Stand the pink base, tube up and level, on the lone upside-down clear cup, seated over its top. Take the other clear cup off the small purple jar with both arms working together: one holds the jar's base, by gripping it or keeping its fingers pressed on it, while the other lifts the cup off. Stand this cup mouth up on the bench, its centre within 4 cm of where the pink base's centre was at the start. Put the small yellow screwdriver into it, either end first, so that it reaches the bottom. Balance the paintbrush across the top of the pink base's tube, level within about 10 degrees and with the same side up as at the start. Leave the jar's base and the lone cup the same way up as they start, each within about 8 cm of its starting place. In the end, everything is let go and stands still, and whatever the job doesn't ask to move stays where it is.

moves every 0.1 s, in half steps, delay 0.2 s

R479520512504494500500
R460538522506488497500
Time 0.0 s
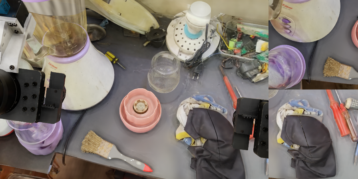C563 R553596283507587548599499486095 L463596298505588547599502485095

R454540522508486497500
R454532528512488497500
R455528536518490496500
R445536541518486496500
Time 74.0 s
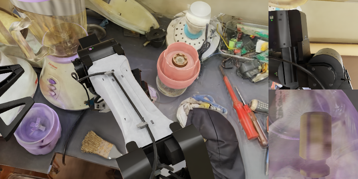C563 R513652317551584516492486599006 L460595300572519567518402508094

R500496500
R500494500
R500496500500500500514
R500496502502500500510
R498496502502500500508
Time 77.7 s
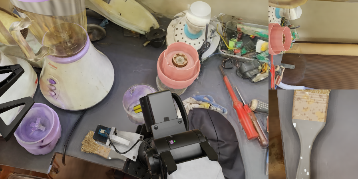C563 R502652284466592520535492593054 L460595300572519567518402508094

R462502519510506521500
R463504517508504521500
R463506515508502519500
R465506515508502519500
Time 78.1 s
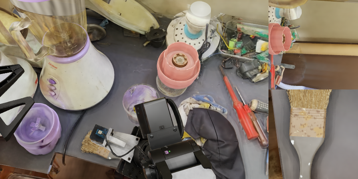C563 R499654285462589525539491592054 L460595300572519567518402508094

R465506513508502519500
R467502513506502520500
R471496513506500518500
R475492514505500516500
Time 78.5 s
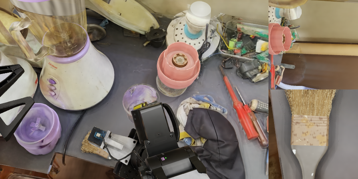C563 R497656285460588527541490591054 L460595300572519567518402508094

R477492512503498514500
R479494510501498514500
R479494508501498514500
R481496508501498512500
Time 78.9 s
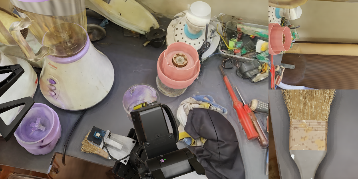C563 R496656286459586529542490590054 L460595300572519567518402508094

R486500505501500508500
R494504503
R498508498
R502508498
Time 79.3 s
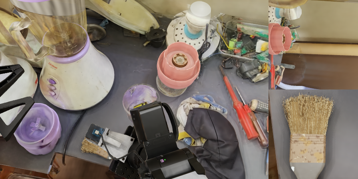C563 R493655287454583530542490590054 L460595300572519567518402508094

R502508498
R502504498
hold
hold
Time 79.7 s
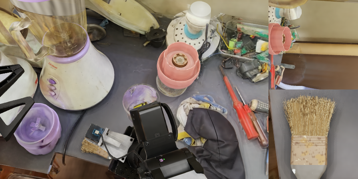C563 R493656287453583529542492590054 L460595300572519567518402508094

hold
R482518506494502499500
R463538513486506499500
R459550518486506499500
R468540529492510501500
R481518538504510502500
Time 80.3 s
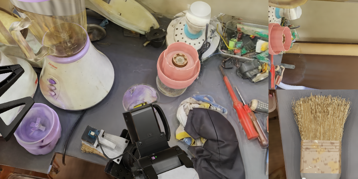C563 R490661285454586523541498591054 L460595300572519567518402508094

R485508539508508501500
R492516527506506499500
R496522518
R503524510499504494500
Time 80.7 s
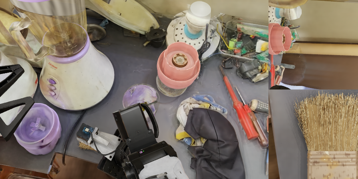C563 R486665288452585523543500590054 L460595300572519567518402508094

R508526501497504492500
R512526495495504492500
R513526493493504491500
R515526491491504491500
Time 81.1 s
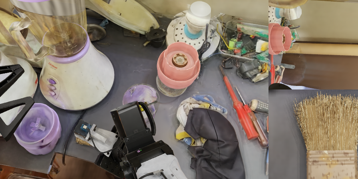C563 R484666290451583526544498590054 L460595300572519567518402508094

R515524489491504491500
R515524489491504491460
R517524489491504491460
R515524485489502491464
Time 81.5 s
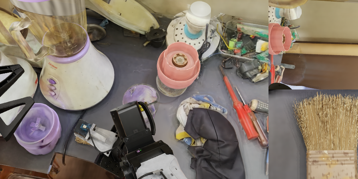C563 R484666291450583527544497590054 L460595300572519567518402508094

R516518481489502491484
R517518483489502491500
R519518482491502491500
R519518482491502491500
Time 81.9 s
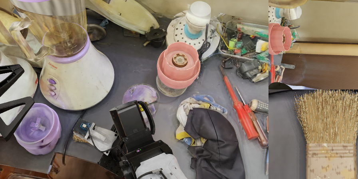C563 R483666291450582527544497590000 L460595300572519567518402508094

R519518482491502491500
R517510485491502491500
R517500487491502491500
R515488487491502491500
R515478487491502491500
R513478489493502493500
R501466508
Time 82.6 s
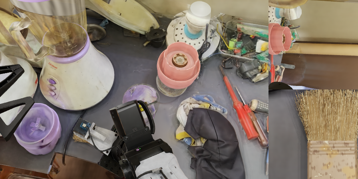C563 R484667290452585524544499590000 L460595300572519567518402508094

R494460521510500503500
R492460523512500505500
R490460525514500505500
R488462527515500507500
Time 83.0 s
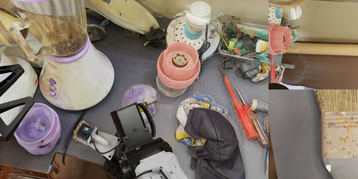C563 R487668286457588519545503589000 L460595300572519567518402508094

R488468525513500507500
R491482517508500505500
R495494508
R496498504
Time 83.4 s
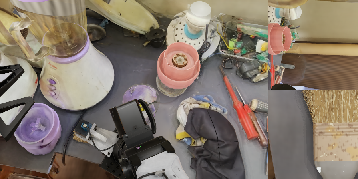C563 R486664289455587523545500589000 L460595300572519567518402508094

hold
hold
hold
hold
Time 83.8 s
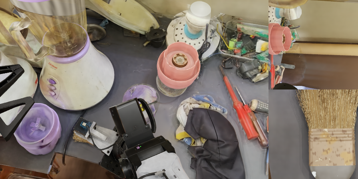C563 R486663290455586524545499589000 L460595300572519567518402508094

R500502496
R500502496
R500502496
R500502496
R500502496
R502502496498498500540
R502504496498500500540
R502504496498500498540
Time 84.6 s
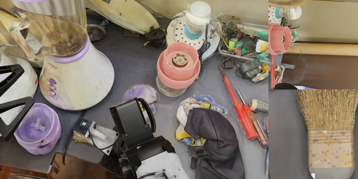C563 R485663290454585525545499589006 L460595300572519567518402508094

R502504496498498498516
R502504498498500498509
R502504498
hold
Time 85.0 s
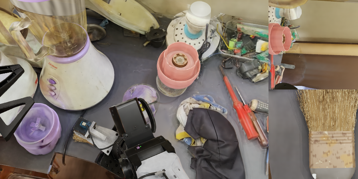C563 R485663290454585524545499589053 L460595300572519567518402508094

hold
R508484497
R514464497
R522456494506498499500
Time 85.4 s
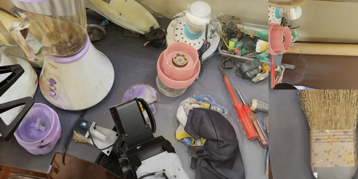C563 R485663289454586524545500589053 L460595300572519567518402508094

R522454498512496501500
R522464498512494501500
R520482494508494499500
R519496488504494498500
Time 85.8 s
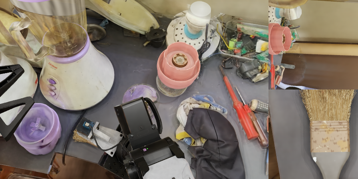C563 R488658288454585526545497589053 L460595300572519567518402508094

R517500487504494498500
R517498487506494497500
R517494489508494499500
R515494491506494499500
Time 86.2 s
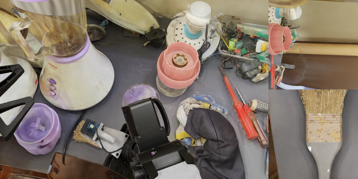C563 R491656288455585527544495590053 L460595300572519567518402508094

R511496493504496500500
R506498496
R501502494
R501502494
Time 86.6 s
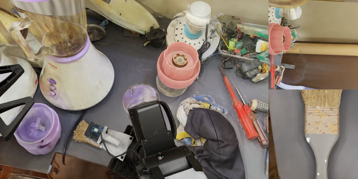C563 R493655287455584529543492590053 L460595300572519567518402508094

R502502496
R502500496
hold
hold
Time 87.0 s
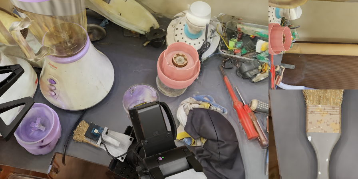C563 R493655287455584529542492590053 L460595300572519567518402508094

hold
hold
hold
R477512518499500506500
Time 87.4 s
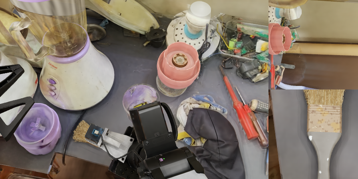C563 R493655286454584529542492591053 L460595300572519567518402508094

R455522534497500510500
R457520534497500510500
R446518549499504514500
R435506564504506518500
R439500561503506516500
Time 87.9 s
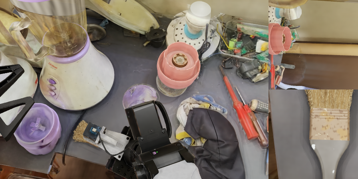C563 R491660287453585525541496591053 L460595300572519567518402508094

R452510548503506514500
R467514535503506512500
R472520528505504508500
R474526522503502506500
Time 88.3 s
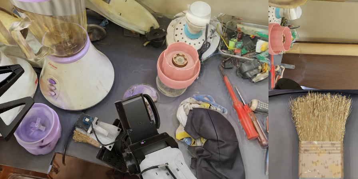C563 R484662293448582526543499590053 L460595300572519567518402508094

R477526516
R481526514
R485524507
R488522503
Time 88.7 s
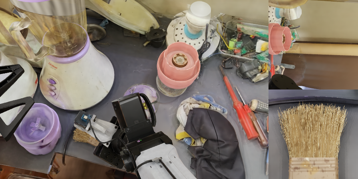C563 R482665296447580528544498590053 L460595300572519567518402508094

R490518501
R492514501
R492514501
R492514499
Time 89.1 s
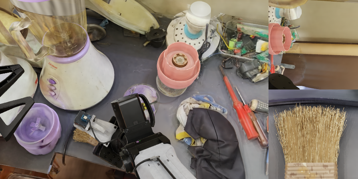C563 R481666297446579529544497590053 L460595300572519567518402508094

R492514499496502500460
R494512499496502500460
R496508498498502500461
R498508498498500498461
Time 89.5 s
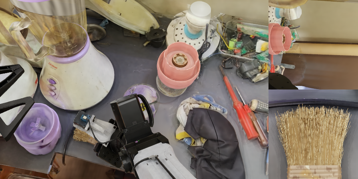C563 R481667297446579528544498590040 L460595300572519567518402508094

R498508498498500498461
R500500498
R500490500
R502478500
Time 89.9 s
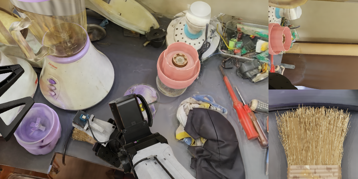C563 R480667297446579529545498590040 L460595300572519567518402508094

R504468498
R504468500
R504468502
R502470504
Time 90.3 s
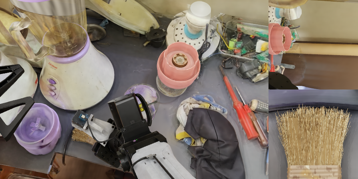C563 R480667297446580527544500590040 L460595300572519567518402508094

R502470504
R503470506
R503470506
R501472508
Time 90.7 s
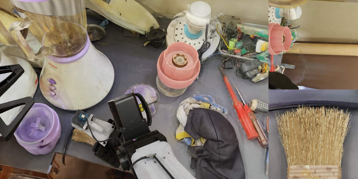C563 R480667296446580526544501590040 L460595300572519567518402508094

R499474514508500501490
R497482516508500501490
R499490512506500501490
R501498508
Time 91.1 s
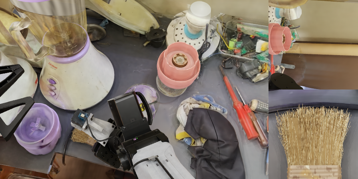C563 R480664296446580526544501590040 L460595300572519567518402508094

R503500506
R503498506
R500500504
R500500504
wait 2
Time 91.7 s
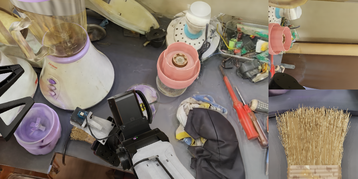C563 R480663297446580527544500590040 L460595300572519567518402508094

hold
R500502496
R502504496
R502504498
R504474496
R507444493
R512420497504504504490
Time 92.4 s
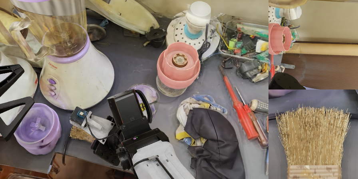C563 R480663297446579528544499590040 L460595300572519567518402508094

R514406505511506511490
R540404521511510513490
R561406535507512513490
R579410552501510510490
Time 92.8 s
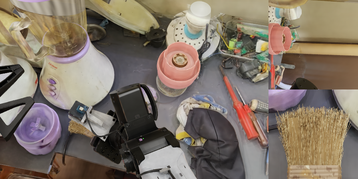C563 R482651298444576534546494589040 L460595300572519567518402508094

R583414559499506506490
R571434550492500503490
R557462537486496499490
R548490526480494500490
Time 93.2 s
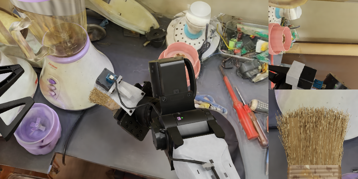C563 R497634310446571546556489582040 L460595300572519567518402508094

R531506507478494500490
R529498514480494502490
R536492523482496504490
R547484538484498503490
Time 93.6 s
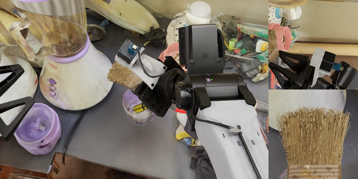C563 R506628317449574544556490582040 L460595300572519567518402508094

R536494525486498503490
R532498523484496503490
R534498525482496506490
R544492540482496506490
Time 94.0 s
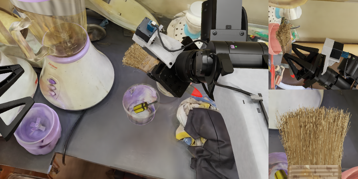C563 R514624325451575545558489581040 L460595300572519567518402508094

R532502525482496506490
R534508523480498506490
R530512522480496506490
R533510531483498508490
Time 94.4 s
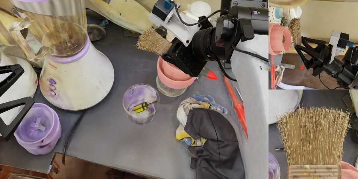C563 R523620333453577544559490580040 L460595300572519567518402508094

R524516520483498508490
R519534506481498508490
R508542501481498508490
R502544500483498508490
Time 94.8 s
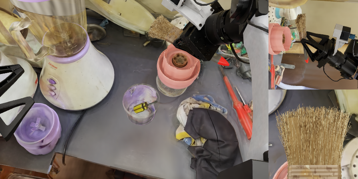C563 R529618340454578543559490580040 L460595300572519567518402508094

R498546498485498507490
R494544495489498507490
R494542495491498507490
R494544495491498507490
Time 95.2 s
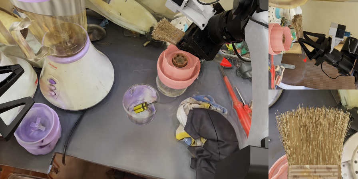C563 R531621341454579540559493581040 L460595300572519567518402508094

R494536495493498507490
R494532497495498506490
R494528495495498506490
R494520495495498506490
